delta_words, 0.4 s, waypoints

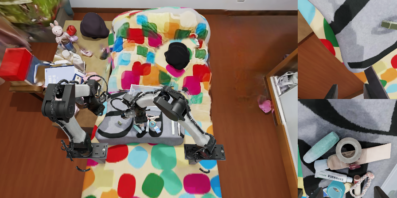R -58 1050 414, 0 100 0, -13 0 99, 62. L -309 993 427, 6 99 -9, 79 -10 -60, 31. Camera 1132, 0 88 47, 100 1 0

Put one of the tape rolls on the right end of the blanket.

R left 17 near 6 tipnear 2 ccw 8 tipright 2 open 1 L left 7 down 6 away 25 tipaway 4 ccw 1 tipleft 4 close 1
